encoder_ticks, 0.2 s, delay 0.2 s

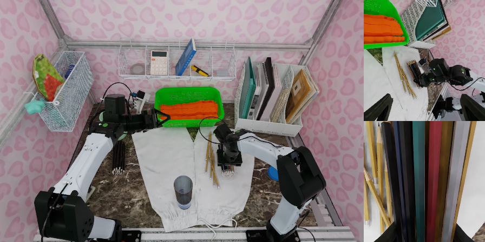R joints 27 101 68 -51 5 29, 304 -164 42, 12 -4 -99, -2 -100 3, 55. L joints -8 80 74 -26 53 -28, 353 115 305, 38 -86 -34, -41 -48 77, 92. Camera -128 40 876, 64 0 -77, 0 -100 -1
2356,3201,2824,1471,2108,2374,55,1952,2963,2888,1750,2650,1735,92

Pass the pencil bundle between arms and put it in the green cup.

2413,3099,2937,1443,2090,2264,14,1952,2963,2888,1750,2650,1735,93
